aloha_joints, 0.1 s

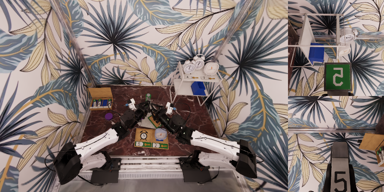R joints 57 67 42 27 18 89, 266 -1 318, 78 62 1, 1 1 -100, 45. L joints -48 67 42 28 -10 -90, 296 20 314, 78 -63 2, 0 2 100, 20. Camera -94 68 887, 62 -3 -79, -1 -100 3
[-0.835, 1.176, 0.725, 0.493, -0.168, -1.575, 0.22, 1.001, 1.164, 0.733, 0.464, 0.321, 1.558, 0.50]

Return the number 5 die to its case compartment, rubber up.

[-0.824, 1.167, 0.723, 0.482, -0.157, -1.565, 0.05, 1.045, 1.026, 0.661, 0.381, 0.362, 1.548, 0.50]
